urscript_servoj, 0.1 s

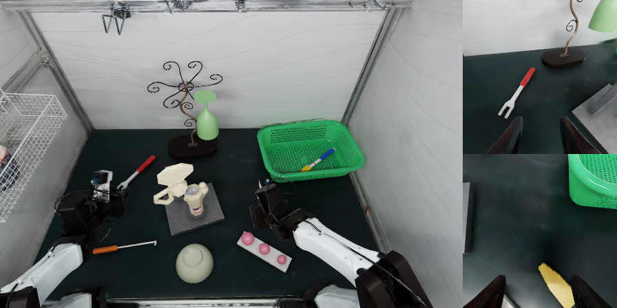R joints 31 70 36 -18 15 14, 288 -181 96, 64 8 -76, 19 -98 5, 73. L joints 7 61 19 21 19 5, 335 290 147, 91 -22 -34, -22 -97 4, 45. Camera -140 -65 878, 65 0 -76, -1 -100 0
servoj([0.5446, 1.2186, 0.6294, -0.3147, 0.2577, 0.2390]) # right
rq_move(56) # right
servoj([0.1156, 1.0643, 0.3284, 0.3745, 0.3304, 0.0891]) # left
rq_move(131) # left

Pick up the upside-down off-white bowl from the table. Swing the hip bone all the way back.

servoj([0.6412, 1.2429, 0.7096, -0.4778, 0.3046, 0.3436]) # right
rq_move(58) # right
servoj([0.1554, 1.0265, 0.3211, 0.3216, 0.5053, 0.1623]) # left
rq_move(132) # left
